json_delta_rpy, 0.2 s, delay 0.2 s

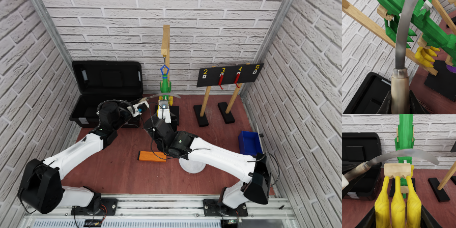R 307 -13 326, 95 7 -31, 7 -100 -2, 57. L 405 102 303, 84 -53 -11, -41 -49 -77, 22. Camera -140 -39 904, 62 -1 -79, 0 -100 1

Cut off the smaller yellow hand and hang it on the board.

{"right": {"position": {"x": 14.1, "y": -32.3, "z": -15.3}, "rotation": {"roll": 2.3, "pitch": 1.2, "yaw": -0.1}, "grip": 0.49}, "left": {"position": {"x": -7.6, "y": -0.1, "z": 9.6}, "rotation": {"roll": -0.1, "pitch": 0.1, "yaw": 0.1}, "grip": 0.00}}
